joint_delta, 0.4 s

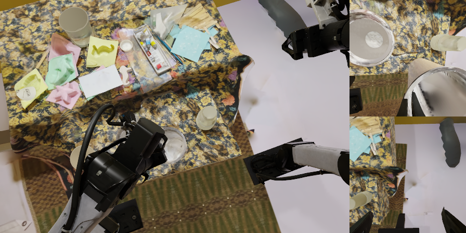R joints -14 78 100 -84 -6 -11, 278 -357 324, 48 0 -88, -2 -100 -1, 92. L joints -54 72 70 -67 2 -58, 156 87 209, 20 -31 -93, 4 -94 33, 4. Camera 68 59 848, 24 -9 -97, -33 -94 0

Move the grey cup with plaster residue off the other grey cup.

L464514415563439437496
